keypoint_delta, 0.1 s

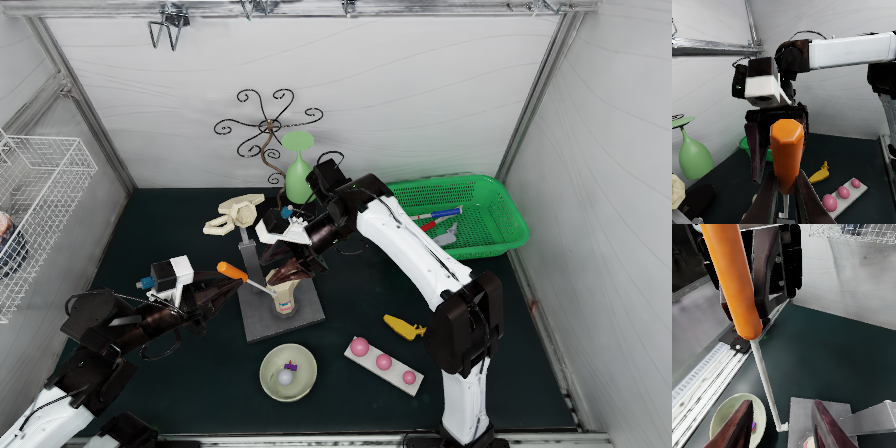R -117 580 389, -82 43 -37, -42 -2 91, 45. L -166 534 339, 87 -11 48, 49 13 -86, 16. Camera 878, 0 76 65, 100 0 0

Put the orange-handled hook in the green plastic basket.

R496461482491489505494481495 L498516506497511501515515475
